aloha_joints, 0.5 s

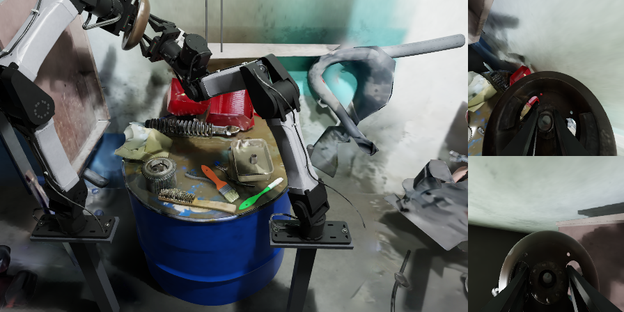R joints 48 117 88 59 -6 107, 385 146 416, 51 70 49, 7 54 -84, 58. L joints -23 87 117 -63 -9 -78, 373 179 435, 82 -17 -54, 44 -42 79, 24. Camera -614 -133 790, 77 3 -64, 3 -100 0
[-0.409, 1.510, 2.035, -1.094, -0.162, -1.363, 0.26, 0.841, 2.045, 1.543, 1.032, -0.097, 1.873, 0.63]

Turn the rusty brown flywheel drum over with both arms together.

[-0.394, 1.647, 2.312, -1.395, -0.284, -0.962, 0.00, 1.025, 2.467, 1.939, 1.365, 0.407, 1.999, 0.43]
